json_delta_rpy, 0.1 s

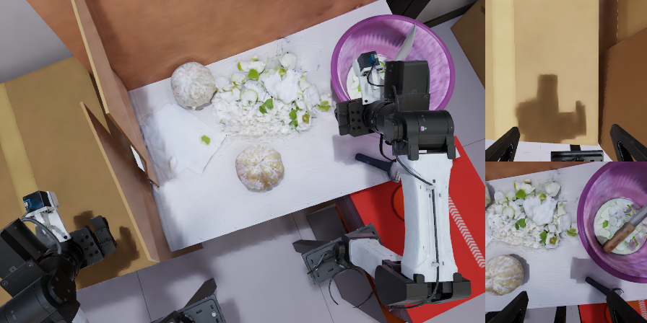R 294 -325 265, 45 -6 -89, -18 -98 -2, 81. L 276 279 296, 44 -1 -90, 0 -100 1, 95. Camera 151 -2 999, 18 -8 -98, -40 -92 0

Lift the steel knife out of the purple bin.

{"right": {"position": {"x": 3.0, "y": -10.7, "z": -9.5}, "rotation": {"roll": 0.5, "pitch": 0.2, "yaw": -2.3}, "grip": 0.78}}
